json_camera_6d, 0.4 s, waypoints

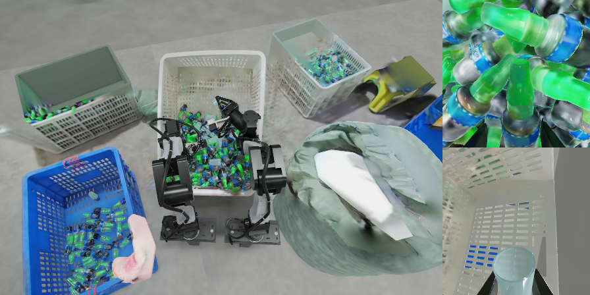R -10 -196 963, -66 -71 24, -9 -24 -97, 29. L -159 41 1063, 13 26 96, 38 88 -29, 47. Camera 1304, 2 -50 -87
{"right": {"position": [-0.010, -0.196, 0.963], "rotation": [-0.744, 0.661, -0.101, -0.085, -0.244, -0.966], "gripper": 0.029}, "left": {"position": [-0.159, 0.041, 1.063], "rotation": [0.917, -0.399, -0.016, 0.378, 0.880, -0.287], "gripper": 0.047}}

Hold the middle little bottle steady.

{"right": {"position": [-0.010, -0.196, 0.963], "rotation": [-0.744, 0.661, -0.103, -0.084, -0.245, -0.966], "gripper": 0.000}, "left": {"position": [-0.160, 0.051, 1.066], "rotation": [0.914, -0.405, 0.002, 0.386, 0.869, -0.309], "gripper": 0.046}}
